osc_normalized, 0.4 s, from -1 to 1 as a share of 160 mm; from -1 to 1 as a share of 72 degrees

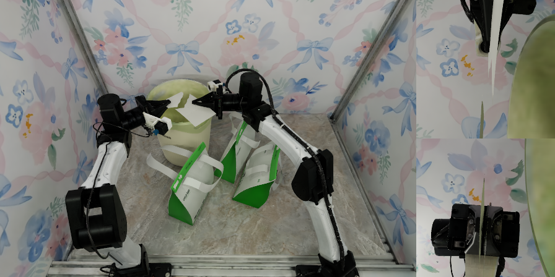R 453 131 366, -2 100 -1, -4 -1 -100, 0. L 446 229 368, 61 -79 -2, -10 -6 -99, 0. Camera -143 84 899, 64 1 -77, 1 -100 0

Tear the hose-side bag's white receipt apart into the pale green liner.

[0.062, -0.008, -0.052, -0.006, 0.018, -0.013, 1.00, 0.060, 0.013, 0.017, -0.136, 0.177, -0.001, 1.00]
